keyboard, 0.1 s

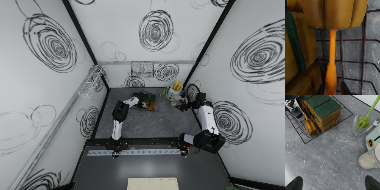R 346 643 421, -55 65 52, 69 1 72, 85. L -17 854 528, 15 95 26, -22 29 -93, 21. Camera 889, 0 77 64, 100 0 0

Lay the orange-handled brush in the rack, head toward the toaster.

L> r20 s2 i1 q1 l1
